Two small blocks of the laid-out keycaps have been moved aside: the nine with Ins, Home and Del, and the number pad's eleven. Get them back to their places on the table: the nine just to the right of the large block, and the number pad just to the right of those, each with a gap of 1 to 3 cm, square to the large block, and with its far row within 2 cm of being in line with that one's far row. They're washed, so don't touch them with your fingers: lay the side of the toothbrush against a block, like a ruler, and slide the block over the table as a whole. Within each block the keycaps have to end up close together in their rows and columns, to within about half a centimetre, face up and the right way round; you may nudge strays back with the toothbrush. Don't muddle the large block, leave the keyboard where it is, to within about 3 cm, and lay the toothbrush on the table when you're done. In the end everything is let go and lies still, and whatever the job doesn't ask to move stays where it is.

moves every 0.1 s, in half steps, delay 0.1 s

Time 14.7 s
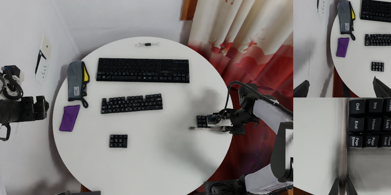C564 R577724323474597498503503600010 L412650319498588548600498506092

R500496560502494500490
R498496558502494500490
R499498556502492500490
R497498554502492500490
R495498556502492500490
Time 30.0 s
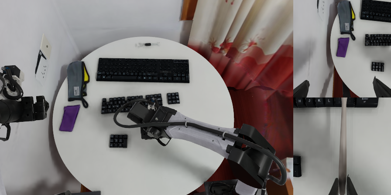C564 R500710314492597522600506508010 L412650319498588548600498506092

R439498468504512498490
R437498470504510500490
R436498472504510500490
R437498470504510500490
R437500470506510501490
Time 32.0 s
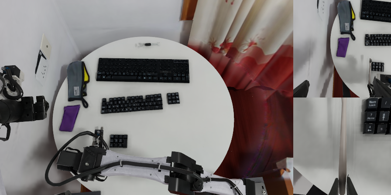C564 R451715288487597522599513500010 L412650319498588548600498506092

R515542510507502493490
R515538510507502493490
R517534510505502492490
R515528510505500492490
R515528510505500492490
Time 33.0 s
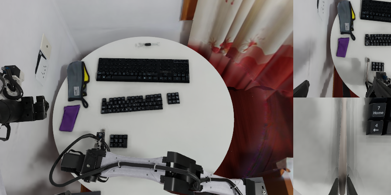C564 R451722288488597522599513499010 L412650319498588548600498506092

R515516510505500492490
R515516510505500492490
R513512509505500494490
R509510507504500496490
R505506507
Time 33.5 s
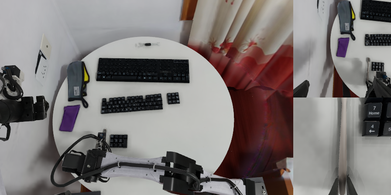C564 R453724288491597524600510499010 L412650319498588548600498506092

R499498506
R500496504
R500496502
R500496502
R500496502
R500496500
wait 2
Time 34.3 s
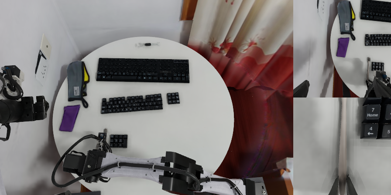C564 R453724289490596525600510500010 L412650319498588548600498506092

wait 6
R504498500
R508496501
R518498500
R528498499
R536498497
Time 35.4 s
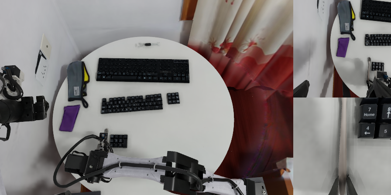C564 R455724288489596525599511500010 L412650319498588548600498506092

R540498498
R542498500
R544498500
R544498502
R544498502
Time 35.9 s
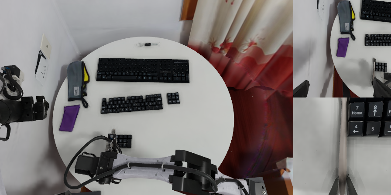C564 R464724288490596525599511500010 L412650319498588548600498506092

R542498502
R542496502
R540498502
R540496502
R540496500
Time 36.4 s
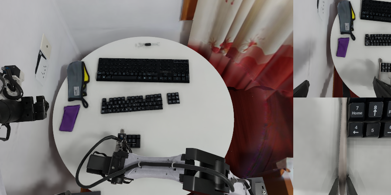C564 R473724288490596526599510500010 L412650319498588548600498506092

R540496500
R538496500
R538496500
R540496500
R538496500
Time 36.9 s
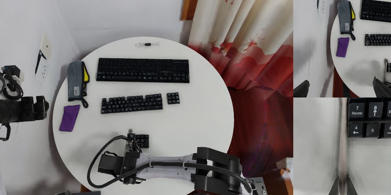C564 R482724288490596526599510500010 L412650319498588548600498506092

R538496500
R536496499
R536496499
R536496499
R536496499
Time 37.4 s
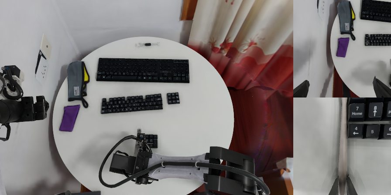C564 R491724288491596526600510500010 L412650319498588548600498506092

R536496499
R536496497
R536496497
R534496497
R534496499
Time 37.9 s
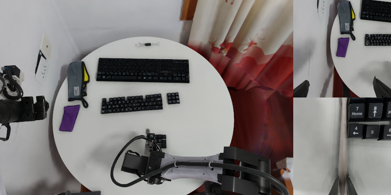C564 R500724288491596526600510500010 L412650319498588548600498506092

R534496499
R534496499
R534496497
R532496497
R532496497
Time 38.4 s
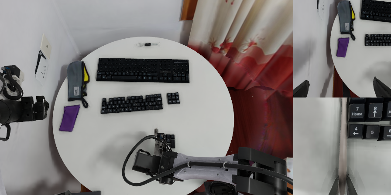C564 R508724287491596526600509500010 L412650319498588548600498506092

R532496499
R534496499
R534496497498496502490
R536496497
R534496497498494502490
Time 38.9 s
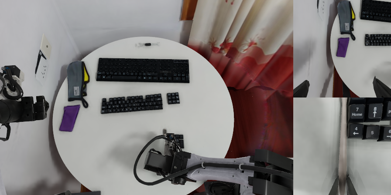C564 R518724287491596526600509500010 L412650319498588548600498506092

R534496497498494502490
R532496497498494504490
R534496499498494504490
R534496499498494504490
R532496499498492502490
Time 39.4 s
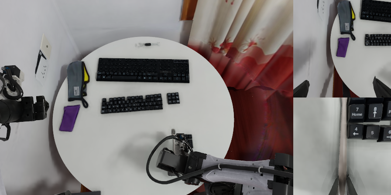C564 R527724287490596525600509502010 L412650319498588548600498506092

R532496497498492502490
R534496499498492502490
R536496497496492502490
R534498497496492502490
R530498497496492500490
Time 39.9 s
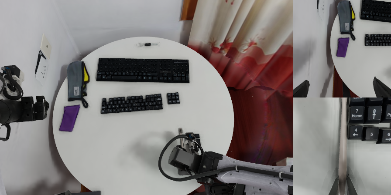C564 R535724288488596526599511505010 L412650319498588548600498506092

R525498494496492500490
R513498495496494500490
R511498495496496500490
R512500497
R516500498
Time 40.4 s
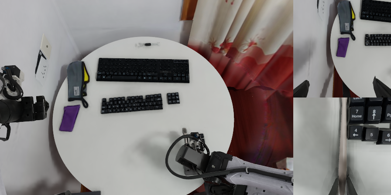C564 R540724288488596525599511507010 L412650319498588548600498506092

R514498497
R513498495
R511498495
R507498495
R502498496
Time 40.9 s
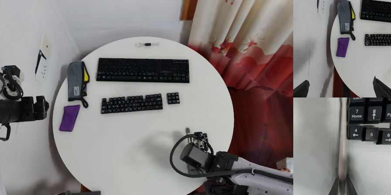C564 R543724288488596525599511508010 L412650319498588548600498506092

R498498496
R498500496
R498500496
R498500496
R498498496
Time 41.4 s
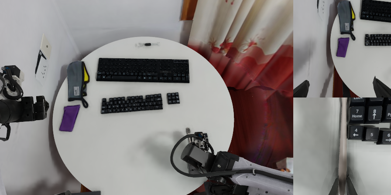C564 R543724288488596525599511508010 L412650319498588548600498506092

R496498498
R496498500
R496496502
R496496502
R496496504
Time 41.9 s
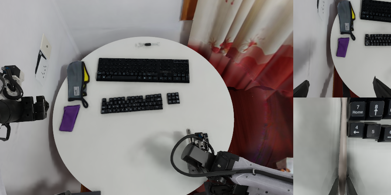C564 R543724287488597523599510508010 L412650319498588548600498506092

R496496504
R496496504
R496496504
R496496502
R496498502
hold
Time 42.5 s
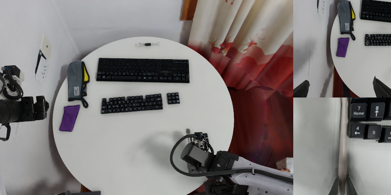C564 R543724287488596523599511508010 L412650319498588548600498506092

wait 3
R494498499
R490498499500500498490
R467480507503500506490
R445462513507500513490
R440438518510502519490
R448424519512502521490
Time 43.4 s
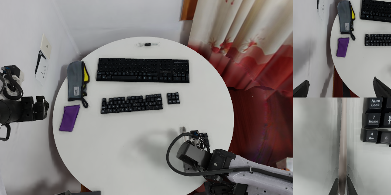C564 R535718289482595525598516509010 L412650319498588548600498506092

R485438507505502507490
R513452493500500496490
R535480487497492488490
R545494488495486485490
R544498498499472490490
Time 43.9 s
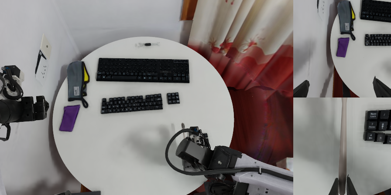C564 R538710288485596524599513511010 L412650319498588548600498506092

R540500506501458494490
R539502508502448496490
R548512501501440492490
R551518493499436490490
R551520489497432490490
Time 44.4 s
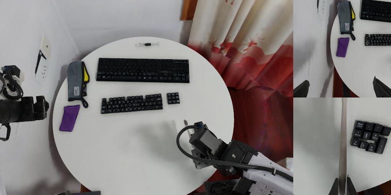C564 R546708293482596523594510532010 L412650319498588548600498506092

R547518488497430492490
R543518490499428494490
R539516490501428494490
R539516490500428496490
R537516490500428498490
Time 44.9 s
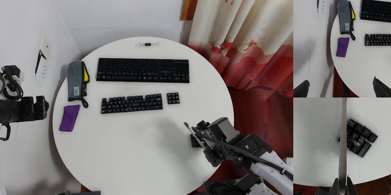C564 R556709295481597516578505562010 L412650319498588548600498506092

R537514492500428498490
R533514491500426500490
R531510495500426500490
R528506499502428502490
R527500507506428505490
